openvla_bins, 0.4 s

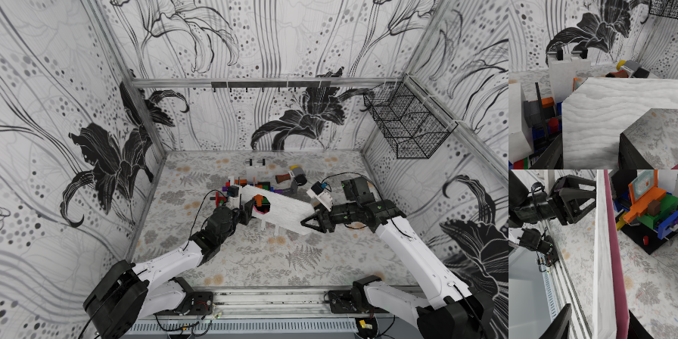R 176 166 717, -81 27 52, 45 -28 85, 47. L -30 115 813, 47 -51 72, 88 23 -41, 46. Camera 895, -1 -64 -77

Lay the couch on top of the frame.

126 129 129 129 127 128 11 128 128 128 127 128 128 3
